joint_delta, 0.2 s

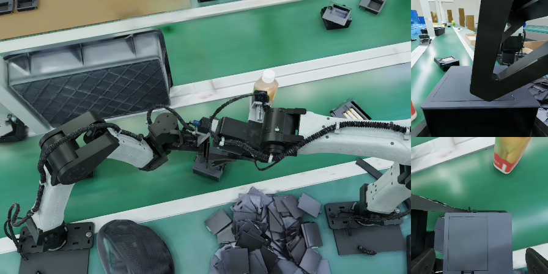R joints 74 97 85 -67 30 80, 180 -110 173, 52 2 -85, -13 -99 -11, 93. L joints -57 126 57 69 42 -1, 189 -75 119, -15 -99 -1, -99 15 1, 83. Camera -148 7 884, 43 -1 -90, -7 -100 -2

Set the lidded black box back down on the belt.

R500498477527496500501 L500500500500500500477
